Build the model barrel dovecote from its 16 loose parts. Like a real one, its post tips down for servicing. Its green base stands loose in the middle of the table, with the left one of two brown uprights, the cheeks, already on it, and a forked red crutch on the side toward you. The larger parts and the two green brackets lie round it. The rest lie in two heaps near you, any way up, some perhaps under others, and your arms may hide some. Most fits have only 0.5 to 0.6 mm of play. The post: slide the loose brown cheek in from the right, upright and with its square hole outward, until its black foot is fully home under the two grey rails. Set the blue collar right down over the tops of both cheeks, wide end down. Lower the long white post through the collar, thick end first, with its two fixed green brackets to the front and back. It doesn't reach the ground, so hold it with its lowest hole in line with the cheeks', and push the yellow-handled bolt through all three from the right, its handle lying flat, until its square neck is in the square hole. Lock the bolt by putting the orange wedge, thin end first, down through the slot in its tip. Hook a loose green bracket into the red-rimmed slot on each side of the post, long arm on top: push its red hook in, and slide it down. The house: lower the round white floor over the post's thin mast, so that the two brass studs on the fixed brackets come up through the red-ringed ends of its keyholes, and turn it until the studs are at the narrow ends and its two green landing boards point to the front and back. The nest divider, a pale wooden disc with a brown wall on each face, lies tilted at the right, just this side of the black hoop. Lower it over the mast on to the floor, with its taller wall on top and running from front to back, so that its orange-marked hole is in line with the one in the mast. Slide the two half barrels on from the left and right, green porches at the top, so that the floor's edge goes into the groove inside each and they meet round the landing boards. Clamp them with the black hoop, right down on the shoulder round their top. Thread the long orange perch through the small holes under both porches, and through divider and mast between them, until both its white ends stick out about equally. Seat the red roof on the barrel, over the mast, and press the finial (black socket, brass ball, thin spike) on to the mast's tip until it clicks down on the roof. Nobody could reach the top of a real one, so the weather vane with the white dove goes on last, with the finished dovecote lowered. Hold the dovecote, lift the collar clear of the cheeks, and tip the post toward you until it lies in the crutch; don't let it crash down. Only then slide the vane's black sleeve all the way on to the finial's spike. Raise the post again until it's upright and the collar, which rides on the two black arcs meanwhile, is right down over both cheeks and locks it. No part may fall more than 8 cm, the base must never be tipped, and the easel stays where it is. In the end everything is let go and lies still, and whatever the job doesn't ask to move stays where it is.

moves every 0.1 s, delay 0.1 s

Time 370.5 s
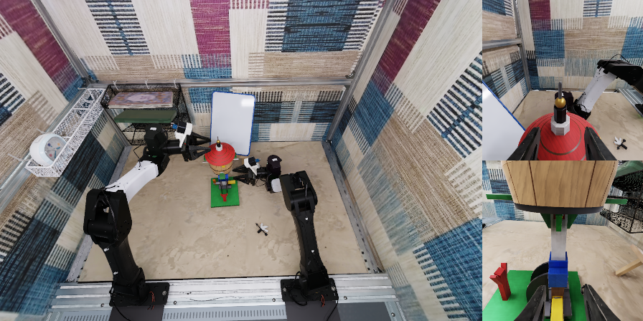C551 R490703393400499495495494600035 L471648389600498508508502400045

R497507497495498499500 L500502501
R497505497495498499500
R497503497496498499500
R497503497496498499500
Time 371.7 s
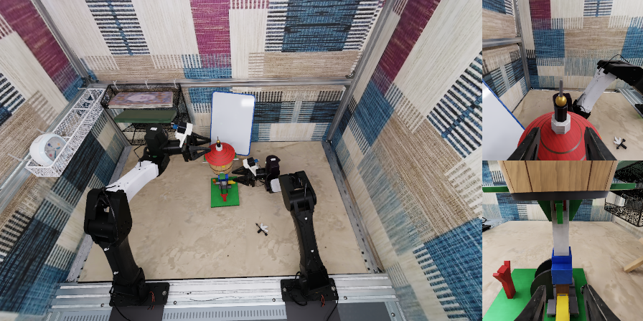C551 R489706392400500492492500600035 L471648389600499508508501400045

R491499499 L517500501
R491499499 L516499501
R490500500499501500500 L517497502
R491501501 L515493504
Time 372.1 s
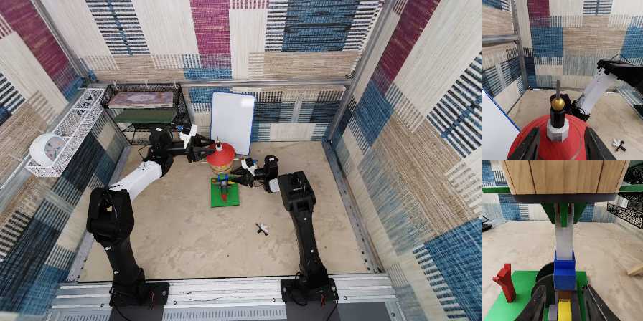C551 R487705391400500491491499600035 L475650388600499506506499400045

R492501502 L515493504
R494501503 L511494503
R495502503 L510495502
R495501504 L508494503
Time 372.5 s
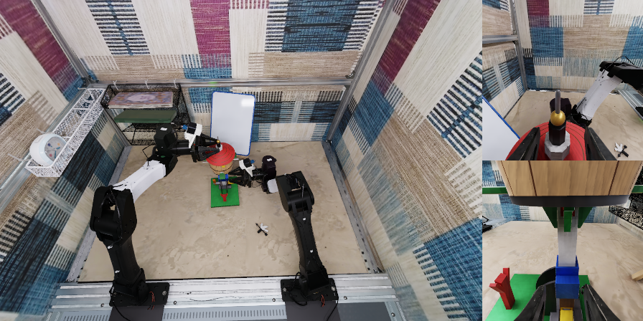C551 R485705390400500490490499600035 L479650389600499507507499400045

R495502503 L509494503
R494502503 L511493502
R494503502 L511494502
R495503503 L509494502
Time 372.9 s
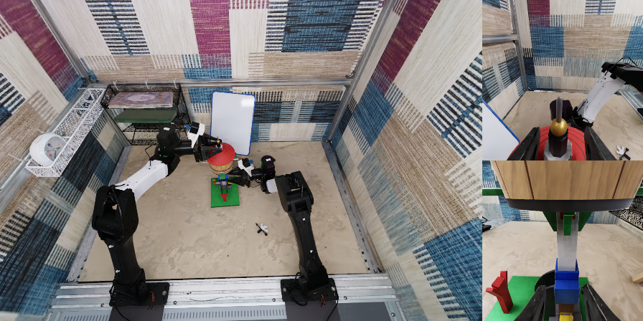C551 R483705390400500490490498600035 L481650390600499507507499400045

R497503503498502500500 L506494502
R498503504498502500500 L503494502
R499503503498502500500 L502493501
R499502503 L502493501
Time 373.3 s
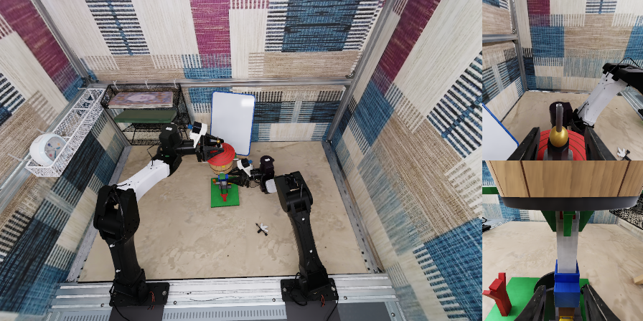C551 R483705390400500490490499600035 L483650390600499507507498400045

R499501503 L502493501
R499501502 L501494501
R499501502 L501497500
hold
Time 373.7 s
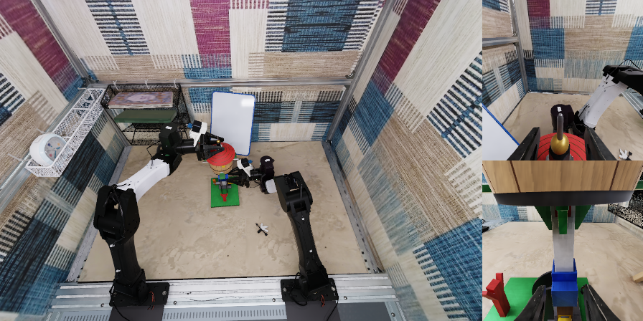C551 R483706391400500492492500600035 L483649390600499508508500400045

hold
hold
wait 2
R500500500500500500495 L500500500500500500495
R500500499500500500495 L500500500499500500495
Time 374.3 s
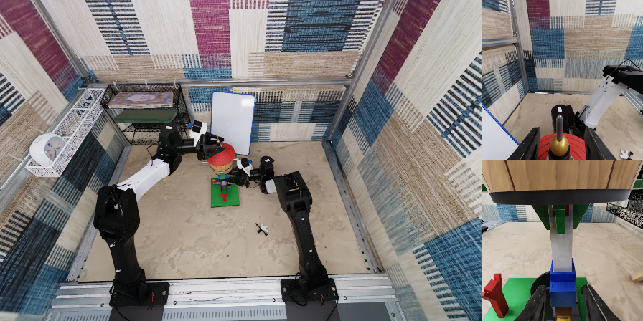C551 R482706391400499492492500600034 L483648390600499508508501400044

R500500499500500500494 L500500500500500500494
R500500499500500500494 L500500500500500500494
R501500500500500500494 L500500500499500500494
R501500500499500500494 L500500500499500500494
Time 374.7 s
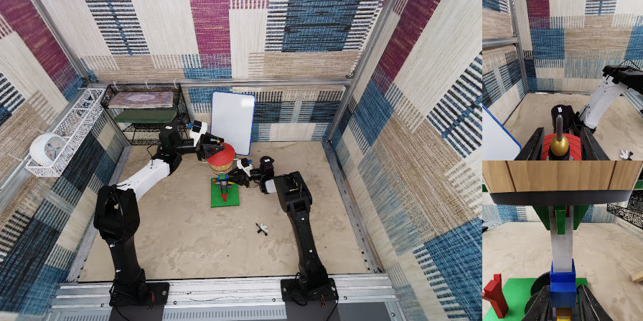C551 R482706391400499492492500600026 L483648390600499508508501400036

R501500500499500500494 L500500500500500500494
R501500500500500500495 L500500500500500500495
R501500500500500500495
R501500500500500500507
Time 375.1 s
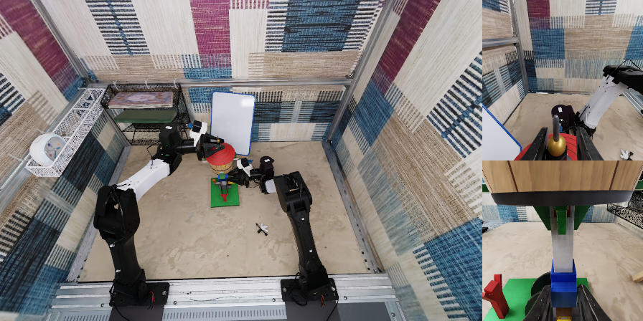C551 R482706391400499492492500600025 L483648390600499508508501400029

R501500500
hold
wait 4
R500500500500500500509 L499500503499500500500
R500501500 L497500506498500500500
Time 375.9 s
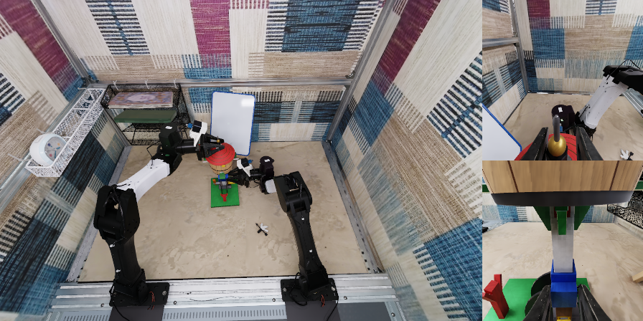C551 R482705391400499492492500600025 L483648390600499508508501400029

R500498500501500501500 L497500506
R500495500503500502500 L497500504
R500492500503500502500 L498500501
R500491500
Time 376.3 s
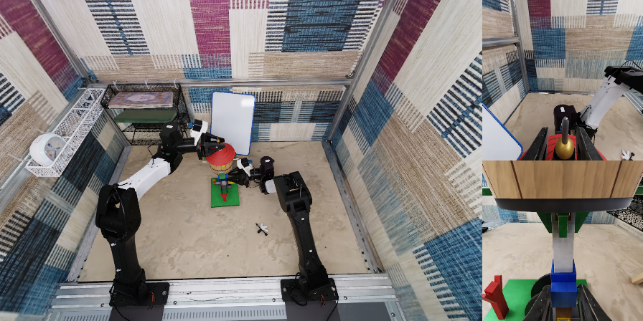C551 R482705391400499492492499600025 L484649391600499508508500400029

R500490500
R500488500 L498499500
R500486500 L498499500
R500484500
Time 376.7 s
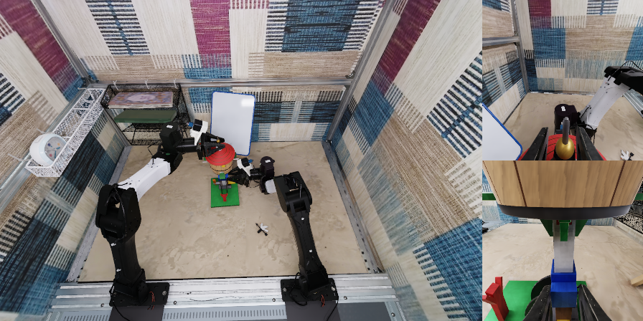C551 R482704391400498492492498600025 L484649391600499508508499400029

R500484500
R500484500
R500484500
R500485500
R500486500
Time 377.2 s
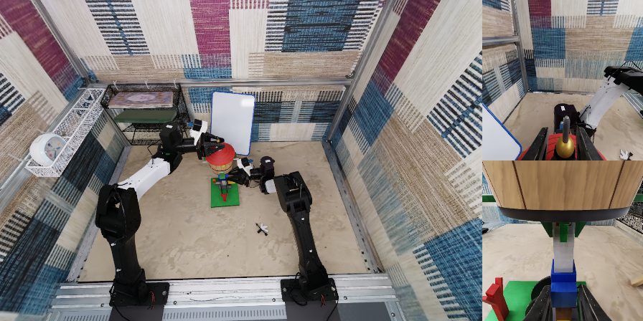C551 R482703391400498492492499600025 L483649391600499508508499400029

R500490500
R500495500
R500498500
hold
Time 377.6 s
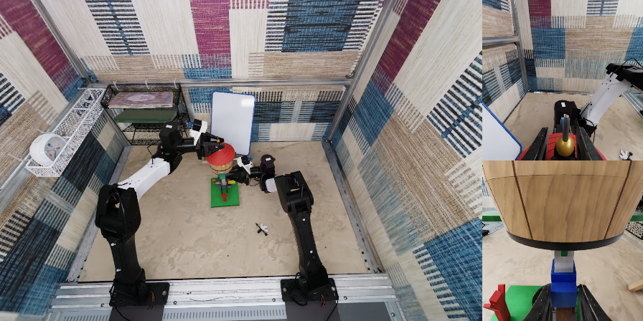C551 R482700391400498492492498600025 L483649391600499507507499400029

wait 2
R500500499502500501500 L501499495502500500500
R500500498504500501500 L502499489504500500500
R500500496507500501500 L503500482507500500500
R500500494510500501500 L503499475510500501500
R499501493512499501500 L503494471514499500500
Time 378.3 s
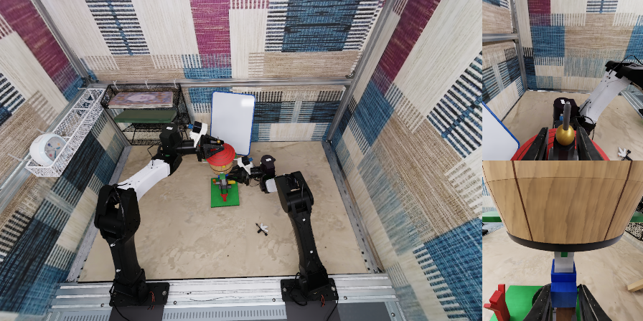C551 R482700390400498493493496600025 L483651390600500507507498400029

R499501492514499502500 L505491468517500500500
R499501494511499501500 L505491476514499500500
R499500496508499501500 L503492486511499499500
R499499499505500501500 L501492494508498499500
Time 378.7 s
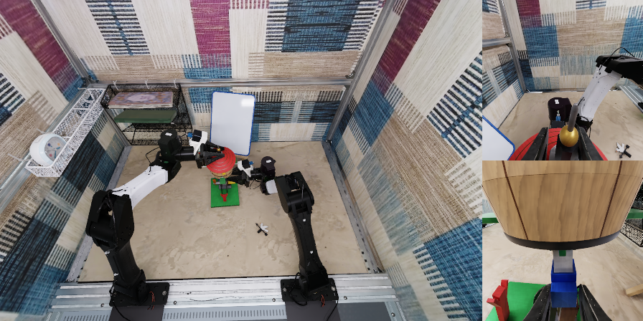C551 R483701388400498492492487599025 L484651382600500506506507400029

R499499499504500501500 L500493496506498499500
R498500499503500500514 L501494496505498499500
R498501499502500500512 L501494496505498499500
R499501499501500500506 L500494497504499499500
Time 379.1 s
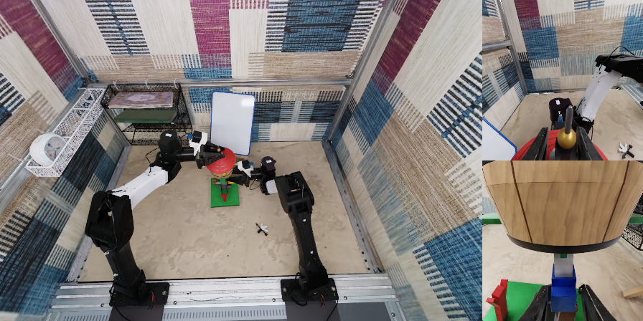C551 R483700388400497492492483598034 L484651382600500506506510401029

R499503499 L501494497503499500500
R499503499 L500495498
R499503500 L500498499
R499503500
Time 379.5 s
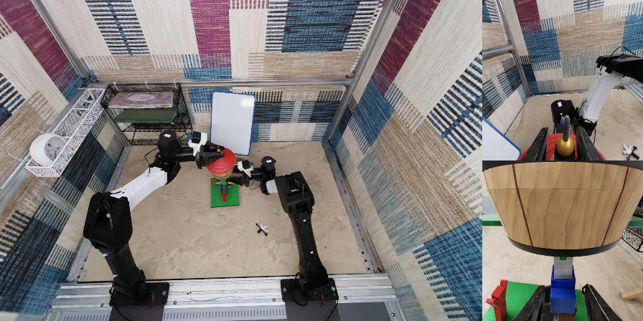C551 R482700388400497492492482598037 L484649381600499508508515401029

R499503500 L500503500
R510503501 L500505495501500500500
R520503502 L501506490503500501500
R529503503 L502508478509500501500
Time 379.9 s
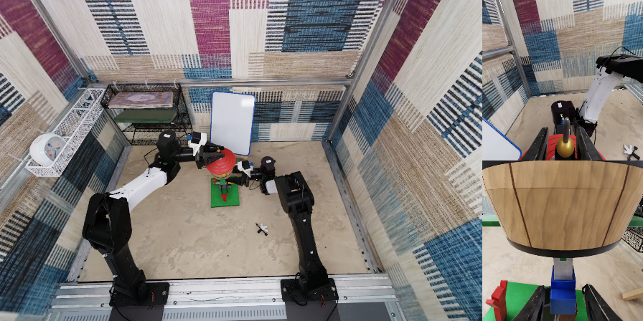C551 R482700388400497492492482598037 L484649380600499508508515401029

R535502503 L503507470516500501500
R526500502 L503509465519500501500
R514500499 L503509466521499501500
R506501497499497500500 L502510469522498500500
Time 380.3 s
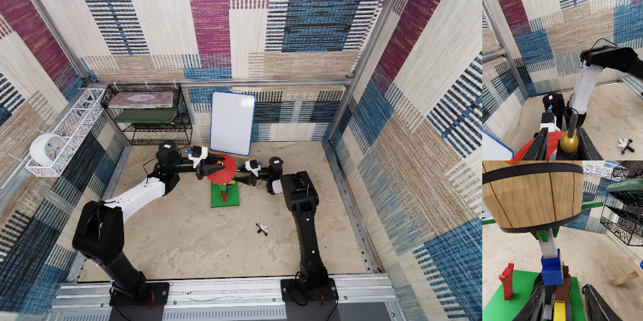C551 R491700390400497494495482598037 L485653369600500506505525403029

R501501496499497500500 L502511471523497500500
R501502496499497500500 L502512472524497500500
R501503497498498499500 L502512474524497500500
R501504498 L502513476525497500500
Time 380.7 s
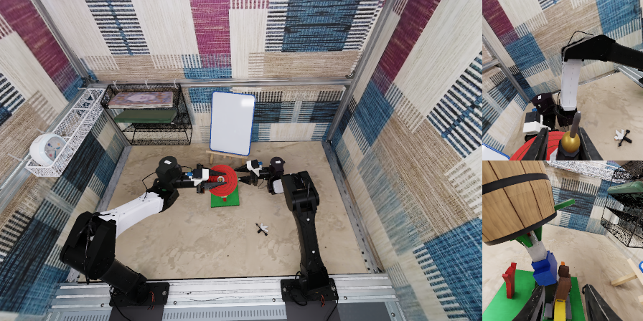C551 R492699389400497493493481598037 L486659356600501504503542409029

R501504499 L502513477525497499500
R501503500 L501514478525496499500
R501502500 L501514479526496498500
L501515481526496498500
